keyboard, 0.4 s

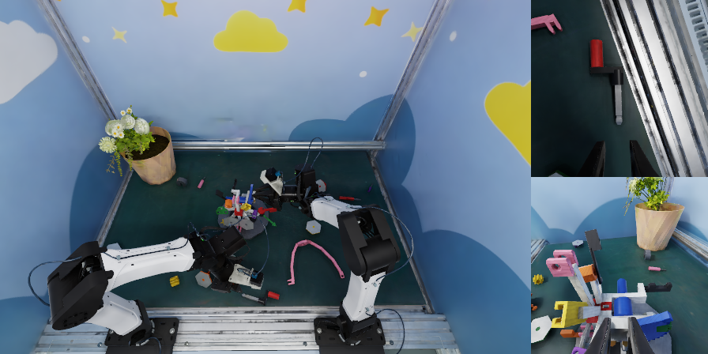R -28 704 506, -96 23 18, 19 3 98, 13. L -75 814 233, 40 90 -18, -30 -6 -95, 24. Camera 889, 0 77 63, 100 0 0

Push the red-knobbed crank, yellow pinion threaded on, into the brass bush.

R> f19 w1 k1 x13 L> a1 r1 x1
